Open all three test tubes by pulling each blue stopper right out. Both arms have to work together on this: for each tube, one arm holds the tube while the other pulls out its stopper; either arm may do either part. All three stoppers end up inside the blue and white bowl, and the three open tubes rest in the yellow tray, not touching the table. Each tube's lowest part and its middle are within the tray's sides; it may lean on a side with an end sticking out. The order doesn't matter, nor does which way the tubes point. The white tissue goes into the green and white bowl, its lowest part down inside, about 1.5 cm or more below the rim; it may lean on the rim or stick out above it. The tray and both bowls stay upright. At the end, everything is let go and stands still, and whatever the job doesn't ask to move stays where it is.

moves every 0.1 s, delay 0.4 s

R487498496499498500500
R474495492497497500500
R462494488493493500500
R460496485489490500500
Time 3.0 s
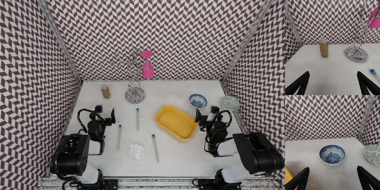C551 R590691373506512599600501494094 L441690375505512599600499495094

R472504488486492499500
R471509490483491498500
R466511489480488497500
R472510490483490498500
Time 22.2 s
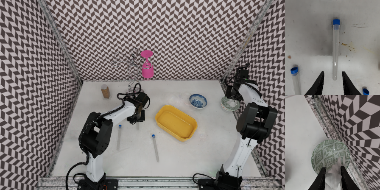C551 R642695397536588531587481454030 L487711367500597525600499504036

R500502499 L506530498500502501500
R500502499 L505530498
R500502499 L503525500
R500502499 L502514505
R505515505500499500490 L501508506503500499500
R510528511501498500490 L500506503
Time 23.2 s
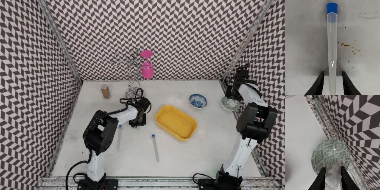C551 R642696397536588532587482453030 L489721366500597524600500502036

R501524506499497501490 L499505501
R501519506 L499505501500500500494
R501520503 L498505501500500500494
R500521501497499502490 L499505500500500500491
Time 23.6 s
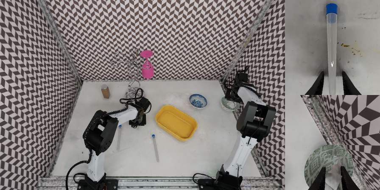C551 R646703399537587533587481454030 L489721367500597524600500502036

R500521501497499502490 L499506499499500500494
R500520501497499502538 L499505498499500500473
R500520501497499502538 L499505498498500500475
R500518500497499502530 L499505497498500500489
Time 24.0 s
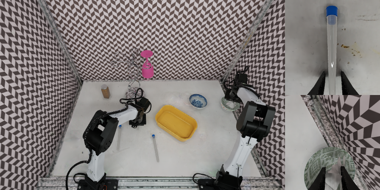C551 R646703401537586535587481454030 L489721367500597525600500502029

R500511500 L499505497498501500489
R500503501 L499505496498501500489
L499505496
R500498501 L500505496
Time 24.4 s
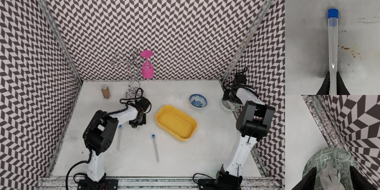C551 R646707401536587534587481455066 L489721368499596527600500502012

R497486497 L502497497
R494473494 L505489497
R482456489500498504500 L512475498
R471437485501497507500 L519461498
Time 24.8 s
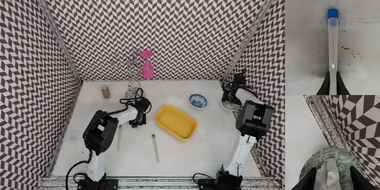C551 R646709401535588533588482456067 L489721368499596527600500502012

R462431486503495511500 L524455499500501497490
R456437486503494513500 L522457497501500496490
R451454485500493516500 L517463493500500496490
R445472484497492517475 L519462493501500495490
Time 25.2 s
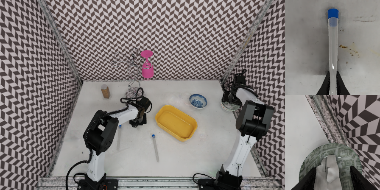C551 R644708398532590530588483457067 L491719368499597525600500501012

R443480484495492518475 L523458495502501493490
R444480484496493518487 L525456496503501492490
R444476486498493517500 L526456496503500492490
R444475486498493517500 L526457495503500492490
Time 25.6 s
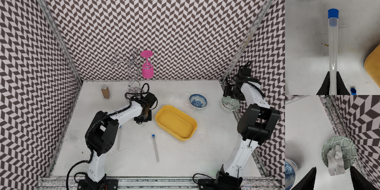C551 R635692396521591535592493462061 L498710368503597526600497498012

R445475487498493517500 L525459494503500493490
R445476488498492517500 L527462494502500493490
R444478488498491517500 L528465493502500493490
R447480487497492516500 L528469494502500493490
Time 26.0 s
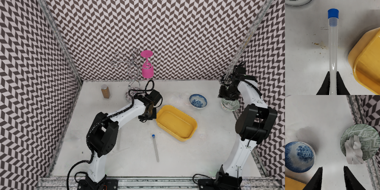C551 R620691394503595530595507469042 L507702367510596528600491496012

R445481488497491517500 L530477492501501494490
R444482488496491517500 L532481493500500494490
R448485489495491516500 L531483494500500494490
R447490489494490516500 L533487493501500494490
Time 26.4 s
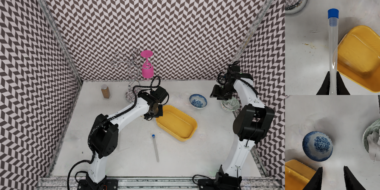C551 R606689393486595527595520477042 L516693366517594531599484493012

R446495489492490517500 L533491492501500494490
R449500488491490516500 L532493493501500493490
R448500488490489516500 L534498496502500492490
R448498488491489516500 L534499498502500491490
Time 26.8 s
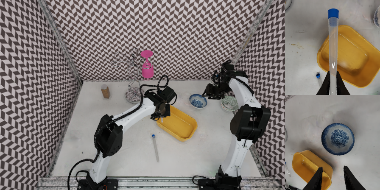C551 R592685392471593524593533486042 L527691365523592531597479491012

R450497488492489516500 L534499500503499491490
R455499487492491513500 L531498500503499492490
R463499488493493510500 L527494501503499493490
R469499489495494508500 L522490502503499493490
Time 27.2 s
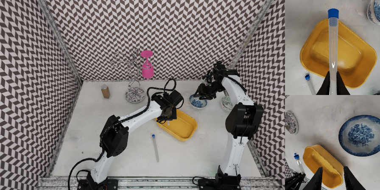C551 R578687391457589515589545493042 L536694361526592530597476489012

R474498490495496507500 L519488504503499494490
R478499491496496506500 L516488503503499495490
R480500492495497505500 L515488503503499495490
R482501493496497505500 L513488502503499496490
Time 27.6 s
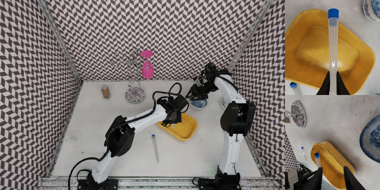C551 R567688390447584507584553498042 L543699360529591529596473489012

R482501493496497504500 L512488502503499496490
R482499493496498504500 L512488502503499496490
R483499494497498504500 L511488503503499496490
R486498494497499504500 L509487503502499496490
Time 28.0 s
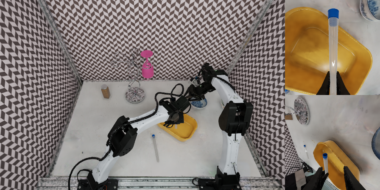C551 R562689390444582505583556499042 L547701360531590530595471488012

R489498494497499503500 L507485504502499496490
R491499494496499503500 L507484504502499496490
R491499493496499503500 L506484504503499496490
R491499493496499502500 L506484504502499497490
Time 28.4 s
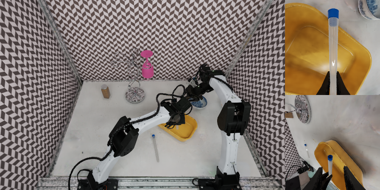C551 R560689389442582503582558501042 L548702359532590530595471488012

R491497493496499502500 L505487503502499497490
R492497493497500502500 L503490501
R495498495497500502500 L499498499
R498499496 L498499498
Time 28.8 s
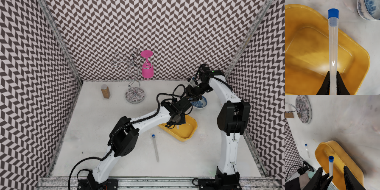C551 R559689390442581503581558501042 L549701360533589531594469488012

R500499497 L498499499
L497500499
L497500499
L497500499
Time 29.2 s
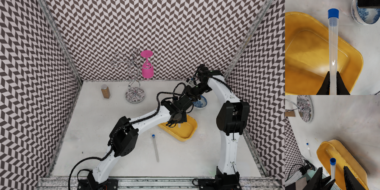C551 R557689388440580501580560500042 L551698361535588532594467488012

L498499499
L498498499
L499498500
L499497500
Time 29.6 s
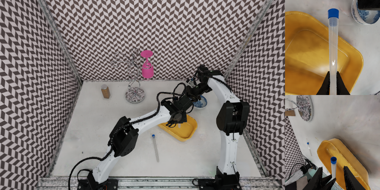C551 R557689388440580500580560499042 L551698360535588532594467488012

L500496500
L500496500
L500496500
L500496500
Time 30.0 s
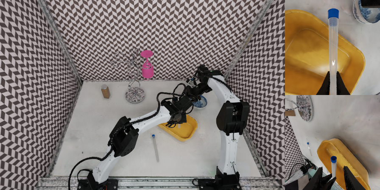C551 R557689388440580500580560499042 L550699360534589532594468489012

L500496500
L500497500
L500497500
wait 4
R492510496
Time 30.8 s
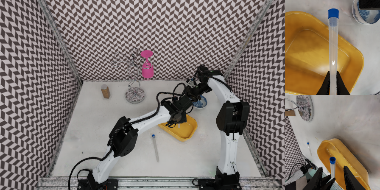C551 R557689388440580500580560499042 L550698360534588532594468489012

R483519491
R481521492
R481510498504500500500
R489496506508500500500
R495492506507501500500
R498490504506501500500
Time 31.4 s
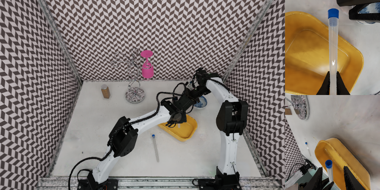C551 R555695385440580496580560496042 L550698360534588532594468489012

R499490502504501500500
R499490500504500499500
R499491499504500499500
R498491499504500499490
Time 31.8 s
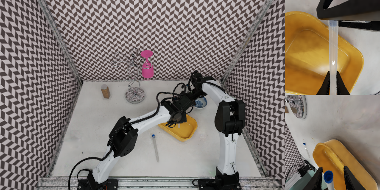C551 R551699385440580497580560498042 L550698360534588532594468489012

R499492499503500499490
R499495500502500499489
R500500500501500499493
R501501500500500499470
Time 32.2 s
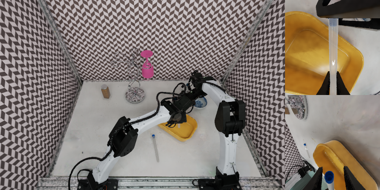C551 R551698386440580498580560498040 L550698360534588532594468489012

R500500500500500499473
R500500500500500499487
R500500500500500500487
R501500500500500500487
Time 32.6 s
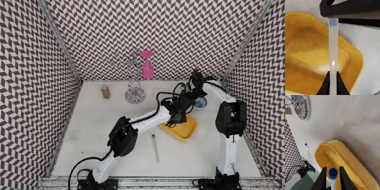C551 R550696386440580500580560499020 L550698360534588532594468489012

R501499505 L500501498
R502498510 L500501496
R502497517 L500501493
R502499522 L498504488
R503505526 L497509482497501503490
R503508529 L498511477495502503490
R516506532503502499490 L501502468494502503490
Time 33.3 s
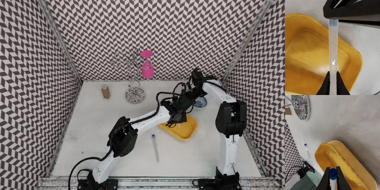C551 R551695386441581500581559500014 L551697361535587534593466488012

R529504534506503497490 L504492459493503503490
R543503534512504491490 L504486454492497501490
R556505537516505486490 L504483451491492500490
R566510542519506480490 L500483459489486500490
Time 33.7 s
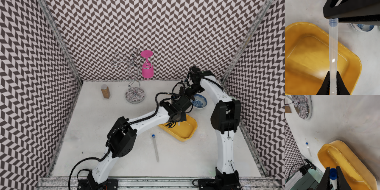C551 R549693388441581494581559500014 L550696363535584540593466490012

R562509548522507482490 L495486466489488502490
R556510554524507484490 L490492471490492504490
R553516557524506485490 L486502475491495506490
R550521557523506485490 L484508475491496508490
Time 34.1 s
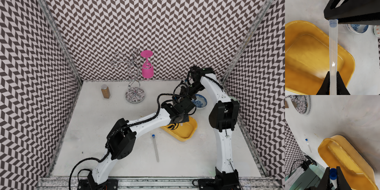C551 R551690385443581487582557498014 L553692360536582544592462495012

R549521557523506486490 L483509475491496509490
R549521557522506486490 L483509475491497509490
R549520558523506486490 L482509476491497509490
R548519558523506486490 L482509476491497509490
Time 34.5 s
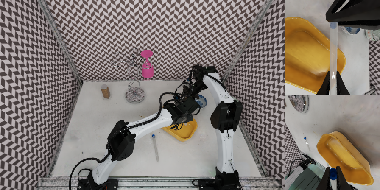C551 R554687384446583488584555499014 L556687358539581545590457500012

R548519558523506486490 L482509476491497509490
R548519558523506486490 L482509476491497509490
R548519558523506486490 L482509476491497509490
R548519558523506486490 L482509476491497509490
R548519558523506486490 L482509476491497509490
R500500500500500500490 L500500500500500500490
hold
R502501502
R504502504 L499501498
R505502504501501499521 L499501498
R505502504501501499521 L499501498
R505502504501501499516 L499501498
R502501502
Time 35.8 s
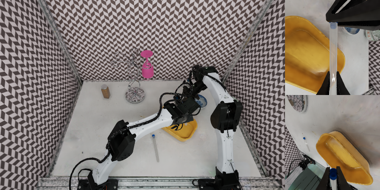C551 R554688383446583487584554499014 L556687358539581545590456501012

L501498502
L501498502
R501500502502497501500 L501498502
R501499504504493502500 L501498502
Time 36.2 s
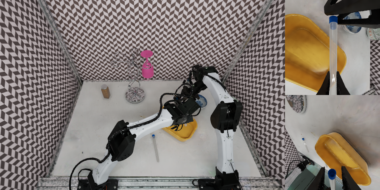C551 R554688384448584489585553499033 L555687357538582544591458501012

R500499503504493502500 L501498502
R499502501502494501500 L501498502
R499510496497496501500 L501498502
R499510495496497500500 L501498502
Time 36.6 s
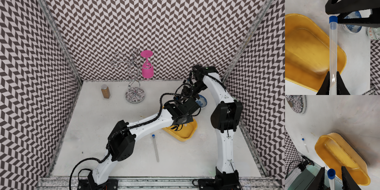C551 R555688385448585490585553500033 L555687357538582544591458501012

R499510495495498500500 L501498502
R499510495495498500500 L501498502
R499510495495498500500 L501498502
R499507494495499500500 L501498501
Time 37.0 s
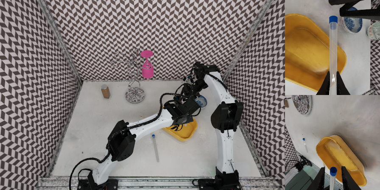C551 R555685387447585493584553507033 L555687357538582544591458501012

R499502494496499500500
R499498493497500500500
R500498493497500500500
R500499491496500500500
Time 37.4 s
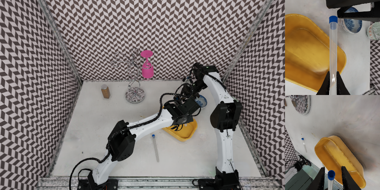C551 R555688387447585492584553508033 L556687357538582544591458501012

R500499491496500500500
R500499491496500500500
R500499491496500500500
R500499492496500500500
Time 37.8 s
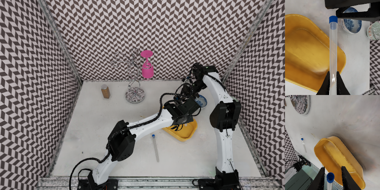C551 R555688388447585492584553508033 L556687357538581544590457501012

R500498492497500500500
R500497493497500500500
R500497493497500500500
R500495494
R500495494
R500496494
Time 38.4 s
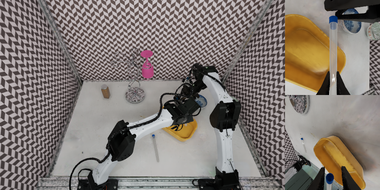C551 R555689387448585491584553508033 L556687357538581544590457501012

R501496494
R501496494
R500496494
R500496494
R501496494
R501497494
R501498493497500500500
R501498493497500500500
R499495488497500500500
R497493483497500500500
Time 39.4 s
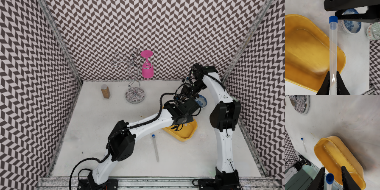C551 R555689387447584491584553508033 L556687357538581544590457501012

R498495481496500500500
R499499485497501500500
R499505492
R499509497
R498508502
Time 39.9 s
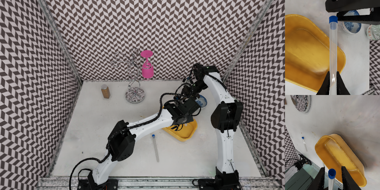C551 R555686385447584491584554508033 L556687357538581544590457501012

R498508503
R498507503
R498506504
R498503506
